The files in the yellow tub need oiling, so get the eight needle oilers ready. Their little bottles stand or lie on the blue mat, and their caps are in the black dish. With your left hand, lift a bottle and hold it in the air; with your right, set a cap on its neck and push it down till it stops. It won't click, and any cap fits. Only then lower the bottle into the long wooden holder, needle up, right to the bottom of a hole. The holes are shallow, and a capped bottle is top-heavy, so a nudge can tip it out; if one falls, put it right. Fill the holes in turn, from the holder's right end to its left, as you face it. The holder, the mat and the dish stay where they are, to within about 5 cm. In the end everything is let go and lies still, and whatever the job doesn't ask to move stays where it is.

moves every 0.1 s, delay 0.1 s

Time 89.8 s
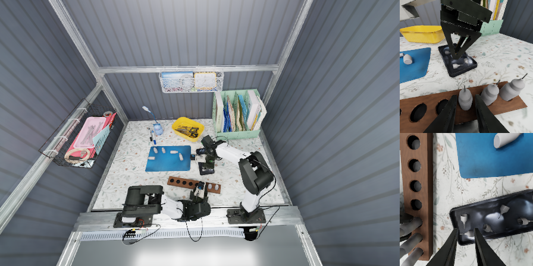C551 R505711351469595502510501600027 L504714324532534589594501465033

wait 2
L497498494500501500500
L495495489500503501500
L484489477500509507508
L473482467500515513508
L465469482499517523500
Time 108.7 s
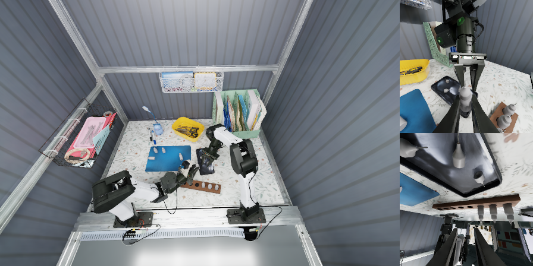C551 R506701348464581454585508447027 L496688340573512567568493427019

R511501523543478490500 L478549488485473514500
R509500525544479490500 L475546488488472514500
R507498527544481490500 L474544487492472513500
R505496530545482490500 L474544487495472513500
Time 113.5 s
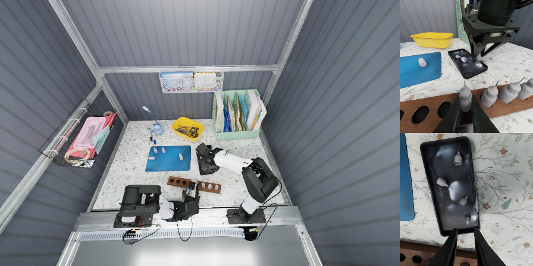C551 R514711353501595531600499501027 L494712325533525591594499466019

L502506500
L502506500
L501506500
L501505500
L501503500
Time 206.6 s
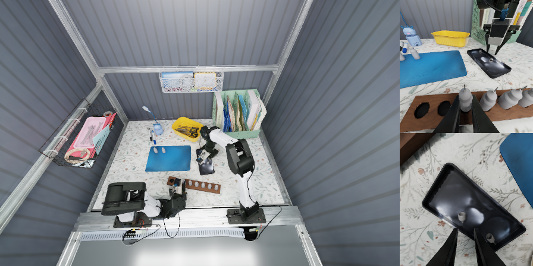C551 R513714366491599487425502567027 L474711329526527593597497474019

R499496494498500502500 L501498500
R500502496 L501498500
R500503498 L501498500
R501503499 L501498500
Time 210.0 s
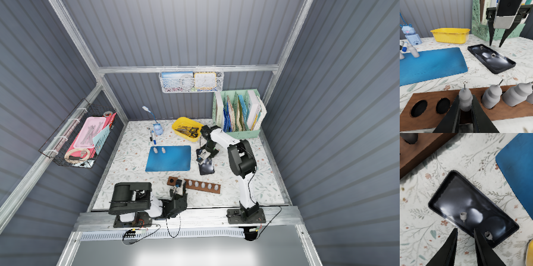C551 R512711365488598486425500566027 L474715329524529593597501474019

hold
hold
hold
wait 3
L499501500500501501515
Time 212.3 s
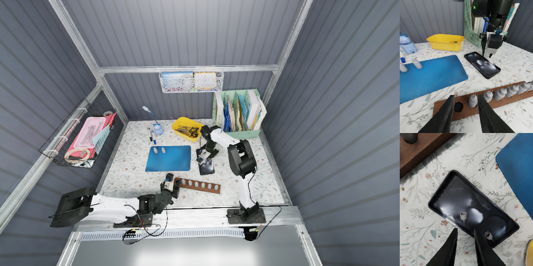C551 R512711365488598486425500566027 L467696330537533587592496462041

L492484563501498497500
L487494564503498497500
L486496565505498496500
L479497565506497496500
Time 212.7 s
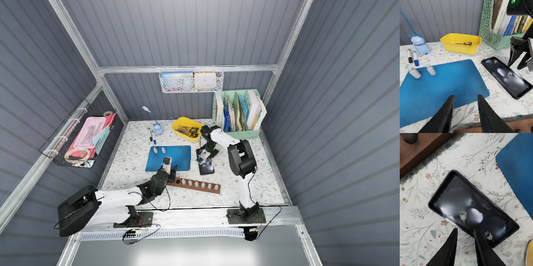C551 R512711365488598486425500566027 L457698351525538589596498474041

L473497566508496496500
L468494566508493498500
L465492567508491499500
L470486562509492499500
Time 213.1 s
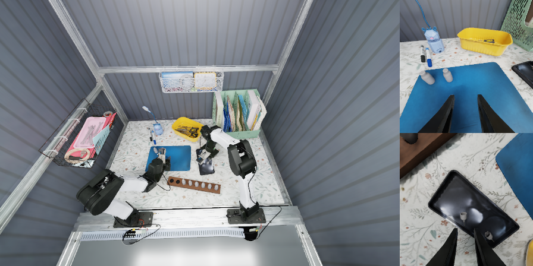C551 R512711365488598486425500566027 L443706370511541590599501487041

L473485556509492499500
L485490536507496498500
L495495520505498498500
L502494510504501498500
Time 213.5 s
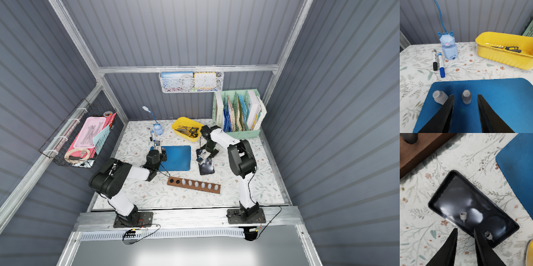C551 R512711365488598486425500566027 L433707384501539592600503498041

L504491508504501498500
L504488508505501498500
L504488508505501498500
L504488508505501498500
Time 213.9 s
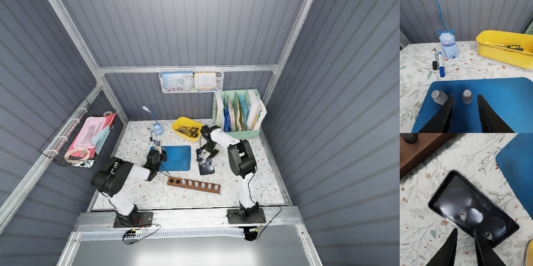C551 R512711365488598486425500566027 L433708385501539592600503498041

L503489507504501498500
L503490507504501498500
L502492505503501498500
L501496503
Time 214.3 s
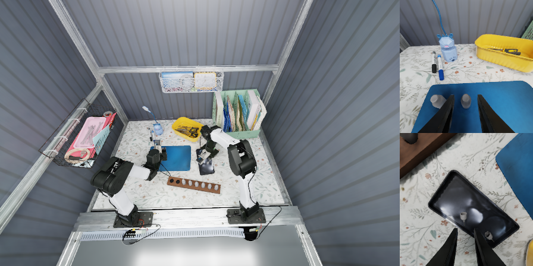C551 R512711365488598486425500566027 L434706386502536593600502497041

hold
hold
hold
hold
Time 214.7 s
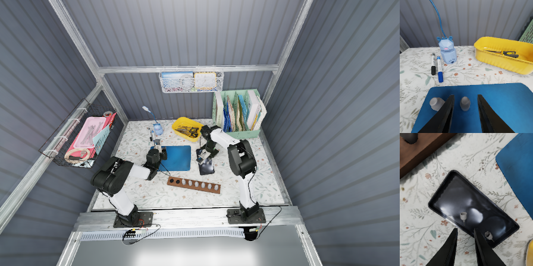C551 R512711365488598486425500566027 L434705387503535594600501496041

R501501501500499500500 L500500502501500500500
R501502501500498500500 L500500504502500499500
R502504500500496500500 L500505505
R502504498501495500500 L500509505503500499500
R502505498501494501500 L500514503
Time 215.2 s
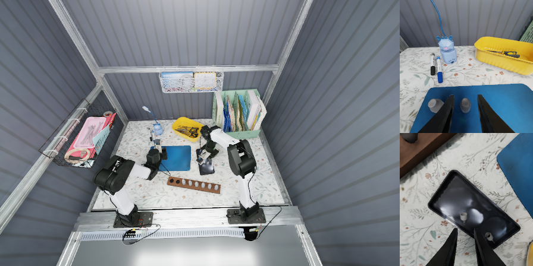C551 R513712364489598486425501566027 L434707388503534594600501497041

R501505500502494501500 L500515502502500500500
R500507503503496502500 L499513500
R499510504503497502500 L499511499501500500500
R499513503502497501500 L499509498
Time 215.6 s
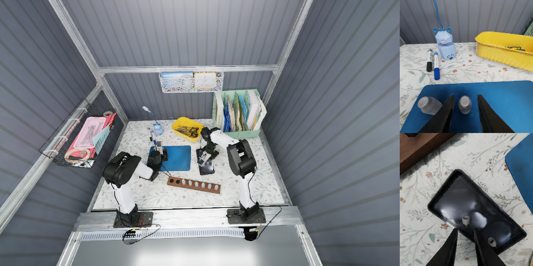C551 R513715363489598485422501563027 L434713388503534594600501497041

R499513504502498501500 L499509497499500500500
R500513503 L499508497
R500513501 L499508496
R500510501 L499507496
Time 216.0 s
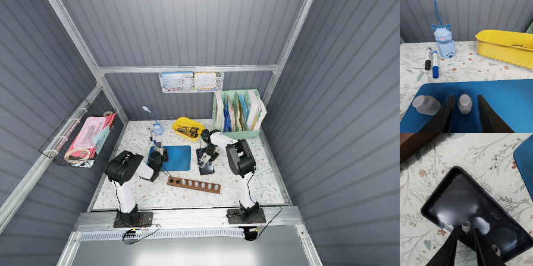C551 R513719363489598485422501563027 L434715389503534594600501497041

R500508502 L499505496
R500505502501498500500 L499504496
R500504502 L499503496
R500502501 L499504496
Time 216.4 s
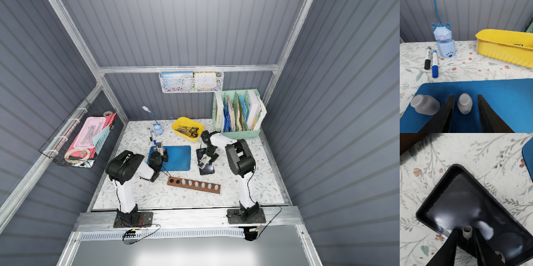C551 R513722363489598485422501563027 L434716389503534594600501497041

R500501502 L499505496
R500501502 L499504496
R500501502 L499504496
R500501501 L499504497
L499502498
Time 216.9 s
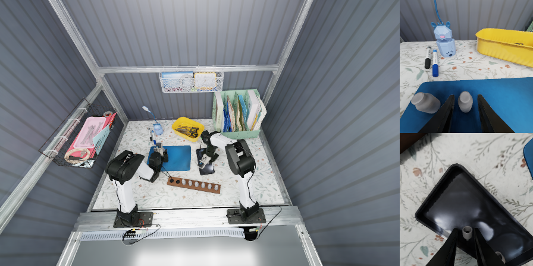C551 R513722363489598485422501562027 L433716388503534594600501497041

hold
hold
hold
hold
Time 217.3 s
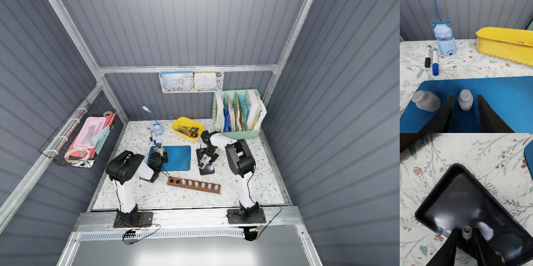C551 R513722363489598485421500561027 L433717388503535594600501497041

hold
hold
R500501501499501500482 L500500500499500500474
R500501501499501500482 L500500500500500500474
R501501499499501500490 L500500500500500500485
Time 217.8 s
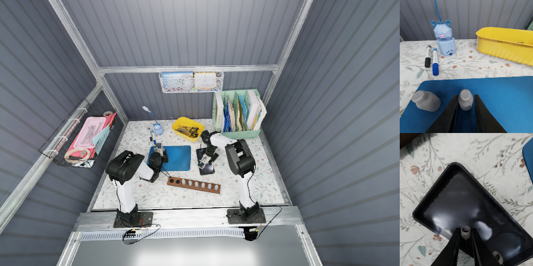C551 R513722363489598486421500561017 L433717388503535594600501497025

R501501499499501500495
R501501499499501500495
R501501499499501500495
R501494496497504499505 L500500500499500500506
R502487493495507498500
R496477489493521498500
R490468486493533499500
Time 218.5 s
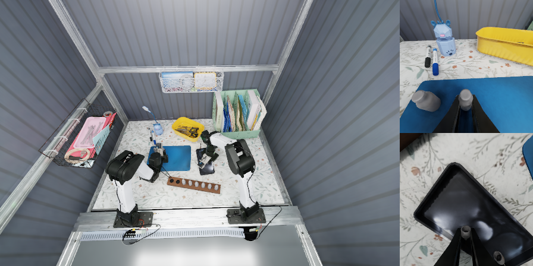C551 R513722363490598485423502564015 L433717388503535594600501497020

R483463484493542499500
R478458483493548501500
R473452483494549501500
R473450484494550502500
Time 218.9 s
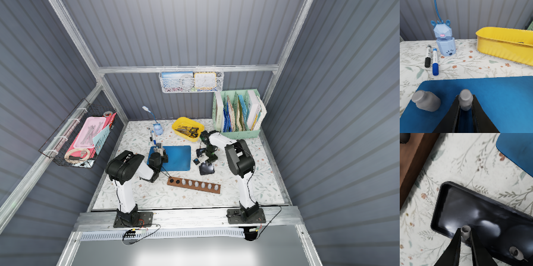C551 R512718358490597480453513587015 L433717388503535594600501496020

R475450484493550501500
R478451483491550501500
R480450483490549501500
R480449484490549501500
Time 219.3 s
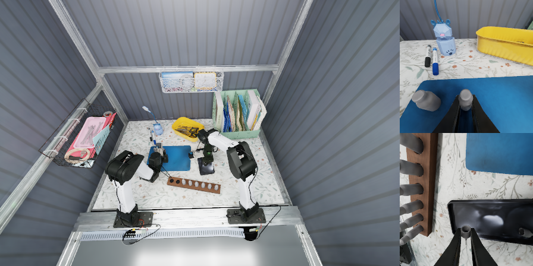C551 R507710354485597479498521598015 L433717387503536593600501496020

R481448484489548500500
R481447485489548500500
R482447485488548500500 L501501500
R483448484488548500500 L502502499499501501500
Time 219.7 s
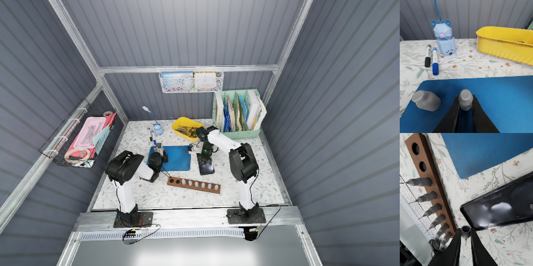C551 R503701351480595477543530585015 L433717387503536593600501496020

R483448484487548500500 L508494495499505500500
R483449484487547500500 L514486491499510500500
R482451485486547499500 L526474477501519498500
R482452484485547499500 L535463465505526497500
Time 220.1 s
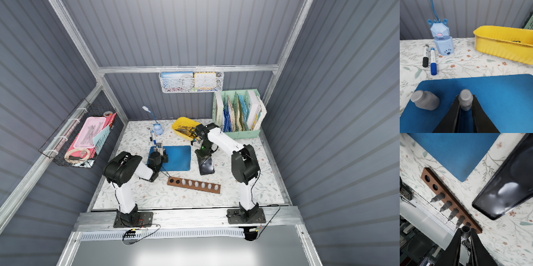C551 R500693348475593475578535553015 L435715386507538592600500492020

R480455485485546499500 L540462454507530497500
R480457485485546499500 L543463450509531497500
R478459485484546499500 L546469448509531497500
R477461486484546498500 L547473447509530498500
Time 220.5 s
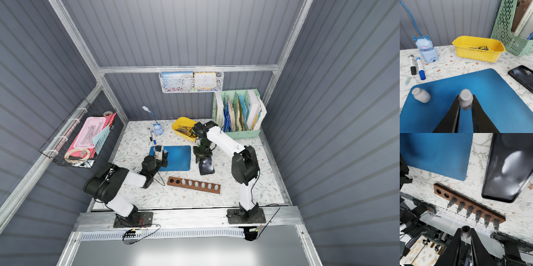C551 R495687346471591472594533508015 L444704373532532589594496467020

R476463487483545498500 L547476448510529498500
R475466487483544498500 L548477448510528498500
R474470487482544497500 L548478449511526497500
R472473488481543497500 L548476450511525496500
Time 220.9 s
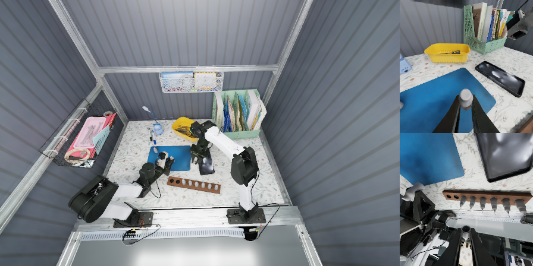C551 R489683343466589469590522462015 L458697357557525578581496442020

R470475490482541498500 L551477457511523495500
R470478492482539498500 L553474464512521494500
R473484493485532499500 L550481481510515495500
R476489494488525500500 L547487496508509496500
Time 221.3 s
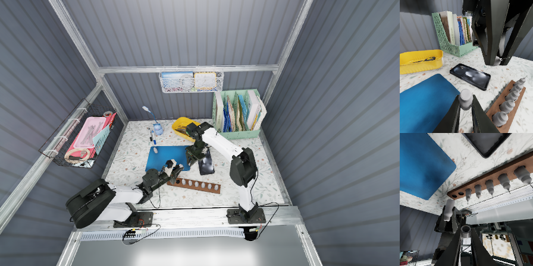C551 R483681340461586467570504428015 L474694342576520562564497423020

R484495496494514501500 L533485505507504496500
R492500496497506502500 L521482506507502496500
R496499496499502503500 L509481505506500495500
R496496496500500503500 L506484504506500496500
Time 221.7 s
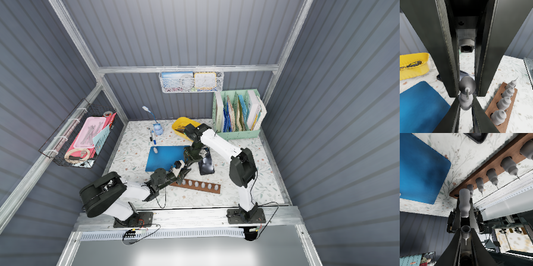C551 R480683339459585467558496419015 L484694342580519556558498418020

R495491498501500504500 L505487502505500497500
R495490498501500504500 L504488502505500497500
R495490498501500504500 L504488503505499497500
R495490498501500504500 L504488503505499497500
R495490498501500504500 L504488502505499497500
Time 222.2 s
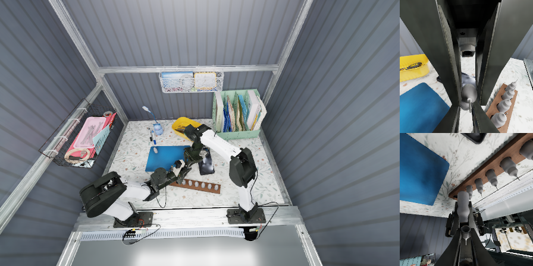C551 R480683339459585466558495418015 L485693342581518556558498418020

R496491498501500504500 L502492502504500498500
R497492498502500503500 L501496501
R499492499
R500493499
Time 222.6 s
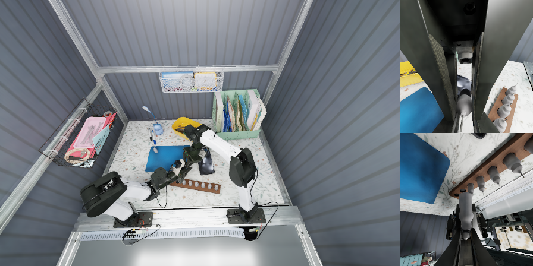C551 R479683339457584466558497418015 L485690343581514557558500418020

R501494499
R501497499
hold
hold
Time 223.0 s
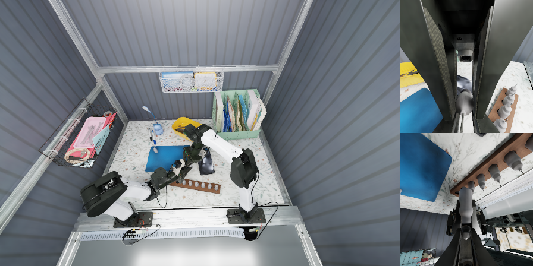C551 R479681338455583468557499418015 L485690343581514557558501418020

R501502500
R501502500
R501502500
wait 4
R503503503502500497500
R506506506504500495500
R510508509506500492500
R512510511508501491500
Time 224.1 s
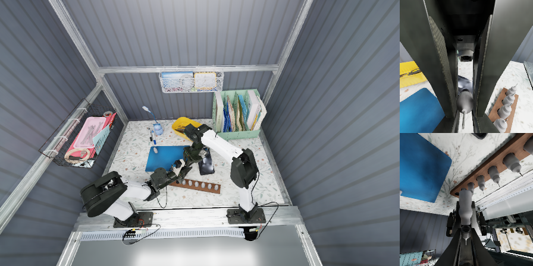C551 R479682339457585469557499418015 L485690343581514557558501418020

R513510512508501490500
R513510512508501491500
R512508511507500491500
R512508511507501492500
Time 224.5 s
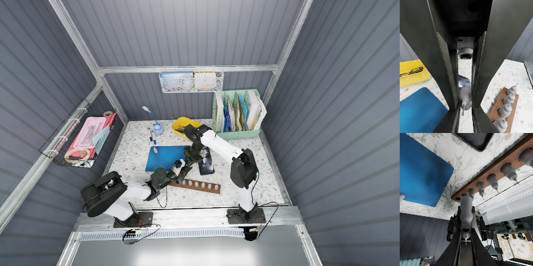C551 R481683340461588472558500418015 L485691343581515557558500418020

R512506510503501497500
R512506510499501501500
R511506509493501509500
R511505508488501515500
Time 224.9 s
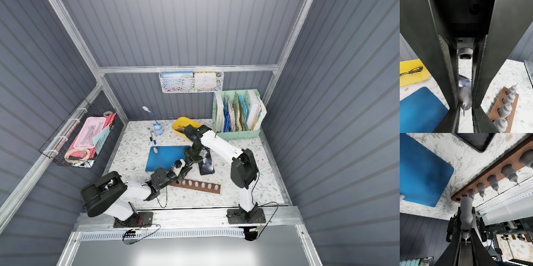C551 R481684340460587471558500419015 L485691343581515557558500418020

R509505507485501520500
R508504505484500523500 L499498500
R505505504484500523500
R503507503484499523500
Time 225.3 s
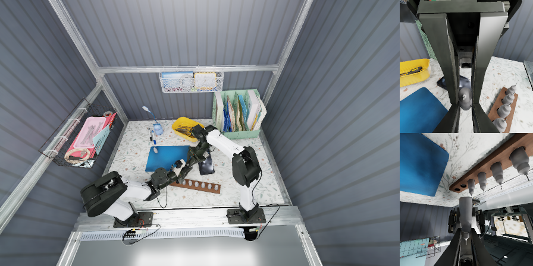C551 R482683340441569459557499418015 L486690342581514557557501418020

R501509503485499519500
R500511502486499516500 L499502500
R500510501490499511500 L499502500
R500509500492499508500
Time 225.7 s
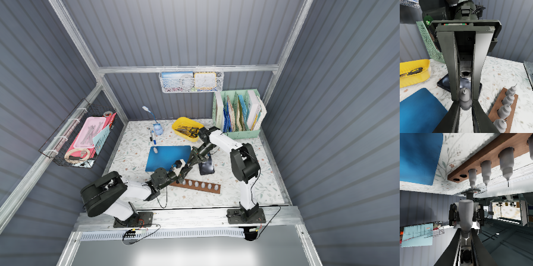C551 R482684340429551451557500418015 L486690342581514557557501418020

R500507500494500505500
R500507500495500503500
R500507500495500502500
R500507501495500501500
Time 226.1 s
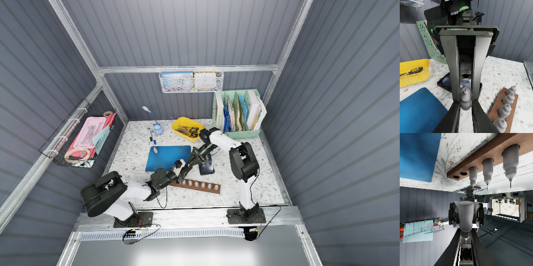C551 R482684340427546449558501418015 L486690342581514557558501418020

R500507500496500500500
R501505501
R501504501 L501497500
R501503501 L501496500
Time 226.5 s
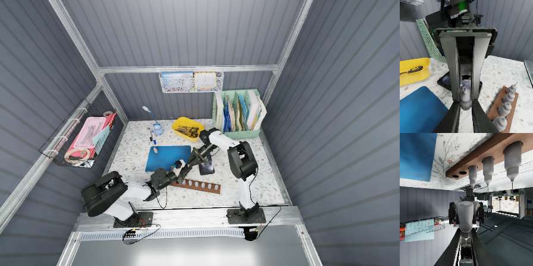C551 R482685340426543448558499418015 L485691342581515557558500418020

R501503501 L501496500
R501503501 L501496500
R501502501 L501496501
R501502501 L501496500
R501502501 L501496501
R501502501 L501495501
R501502501 L501496500
L501496501
L501496501
L501496500
L501496501
L501496501
L501496501
L501496500
L501496500
L501496500
L501496500
R500501500500500500514 L501496500
R500501500500500500513 L501497500
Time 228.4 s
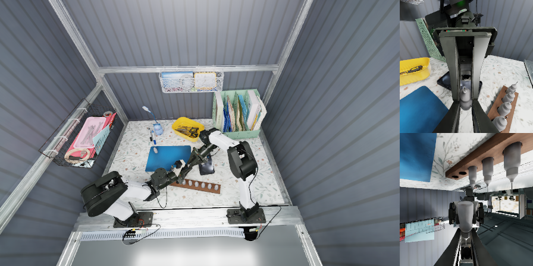C551 R482685340427543447558499418017 L485692342581516557557500418020

R500499500500501501509 L500498500
R498498498 L500498501
R497497498 L500498501
R498497498 L500498501
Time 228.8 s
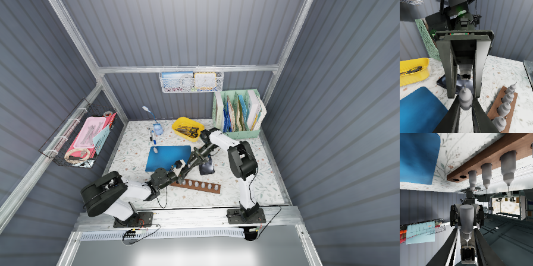C551 R483686341427545448557498418027 L486691342581515556557500418020

R504496497500498501500 L495505503496495501500
R510495496501496499500 L490512504492491503500
R520500507510491494500 L478521503485484505500
R527506519518486490500 L467530502479477508500
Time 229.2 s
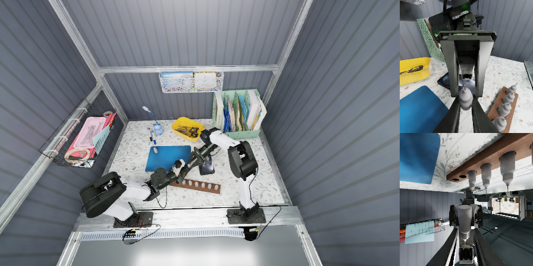C551 R484686341428546448559500419027 L485691342580516558559499419020

R532516533526481486500 L455539501476471511500
R534524540531478484500 L446552497473469515500
R534526541533475483500 L439561496473466517500
R533526542533474483500 L434564494474464518500
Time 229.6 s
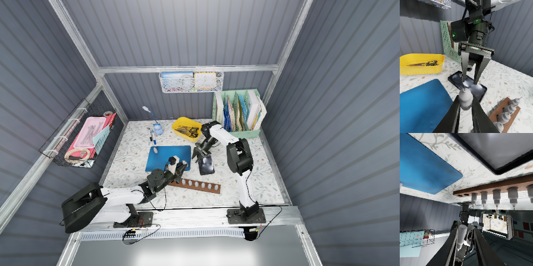C551 R491692353443568454571512431027 L477684344566518573575487435020

R533525544532474482500 L439562492478463516500
R533524546531474481500 L444558490483463514500
R533523547531474479500 L457557486488466513500
R532521550532474479500 L465554484493469511500
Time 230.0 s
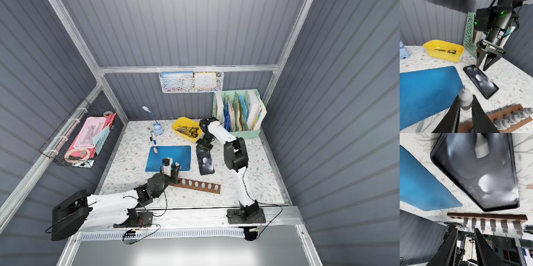C551 R499701367467589468588517455027 L467688342543528586590479462020

R529518548531475479500 L475554480497474512500
R526514547530476479500 L480549478502478511500
R519511538525479482500 L484545478504484511500
R513511528519482484500 L485543480504489511500
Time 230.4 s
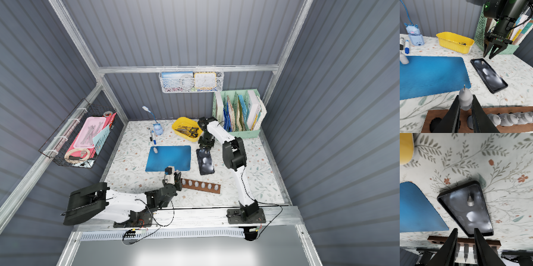C551 R507708380491599491598507479027 L468699335527531591596481478020

R507511512510489491500 L482537488502493513500
R502509502503494496500 L479534493499496515500
R500505499501497499500 L477527497499497515500
L476526497499497515500
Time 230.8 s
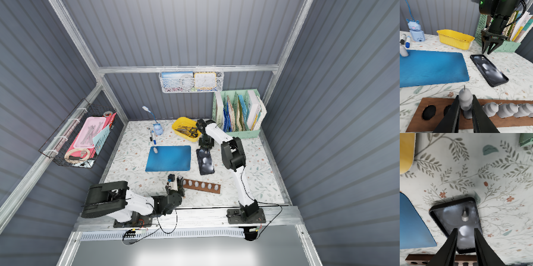C551 R510713384501600499599499490027 L471705331525528592596481480020

R498498501 L476526497498497516500
R498496500 L475527497498497517500
R498496500 L474527497498497518500
R499496500 L475527497498497518500
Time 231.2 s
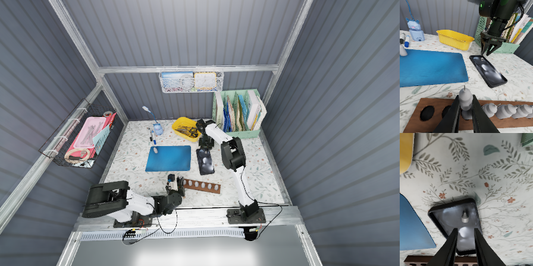C551 R510713384501600500599499490027 L471705331525528593596480480020

R499496500 L477525497498498517500
R499496500 L482518497499498513500
R500496500 L488511498499499509500
R500496500 L494506499500499505500
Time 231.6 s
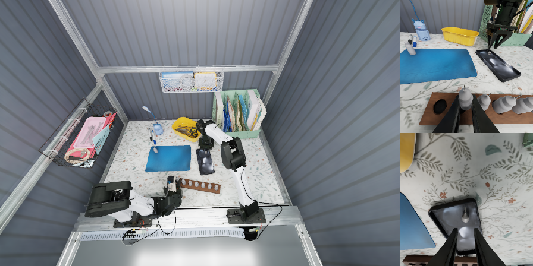C551 R510713384501600500600499491027 L466710331520532593598491482020

R500496500 L497503500500500503500
R500496500 L499502500
R500496501
R500497500
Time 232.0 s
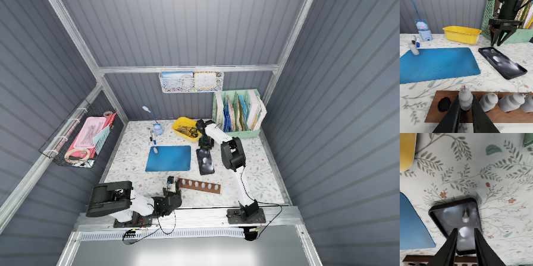C551 R510713384501600500600499492027 L464711331518532593598495483020

R500497500
R500497501
R500497501
R500497501
R500497501
R500497501
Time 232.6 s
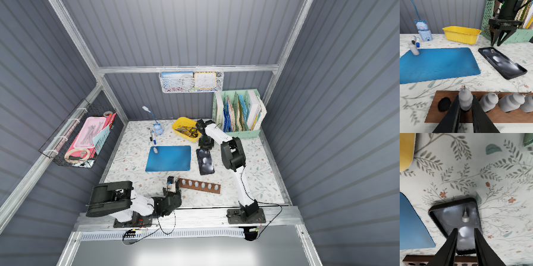C551 R510713383501600499600499492027 L464711331518532593598494482020

R500497501
R500497501
R500497501
R500498501
